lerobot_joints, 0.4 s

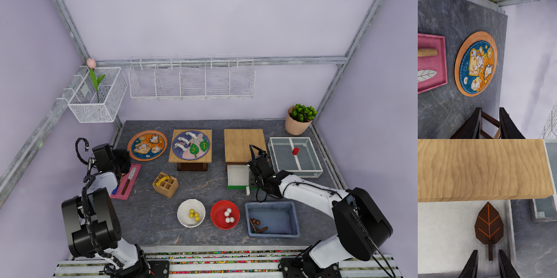R joints 33 88 50 -20 23 30, 339 -164 83, 60 -6 -79, -7 -100 3, 24. L joints 21 92 51 6 18 -79, 433 415 141, 84 0 -55, 55 1 84, 22. Camera -113 52 887, 64 0 -77, -2 -100 -1
{"right_j1.pos": 32.5, "right_j2.pos": 88.4, "right_j3.pos": 49.6, "right_j4.pos": -19.8, "right_j5.pos": 22.6, "right_j6.pos": 29.6, "right_grip.pos": 26, "left_j1.pos": 21.3, "left_j2.pos": 91.6, "left_j3.pos": 51.0, "left_j4.pos": 5.7, "left_j5.pos": 18.1, "left_j6.pos": -78.9, "left_grip.pos": 24}

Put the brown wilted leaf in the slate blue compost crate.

{"right_j1.pos": 31.6, "right_j2.pos": 89.9, "right_j3.pos": 46.7, "right_j4.pos": -15.1, "right_j5.pos": 21.3, "right_j6.pos": 29.4, "right_grip.pos": 26, "left_j1.pos": 21.3, "left_j2.pos": 91.6, "left_j3.pos": 51.0, "left_j4.pos": 5.7, "left_j5.pos": 18.1, "left_j6.pos": -78.9, "left_grip.pos": 24}
